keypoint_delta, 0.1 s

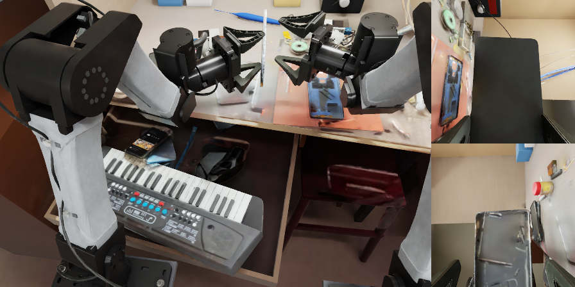R 110 407 548, -78 2 62, 1 100 -3, 91. L 56 406 520, 87 2 48, 1 -100 2, 75. Camera 560, -6 81 58, 100 8 0

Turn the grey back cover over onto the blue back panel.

R500497499500495500500504500 L500500500500511500500490500
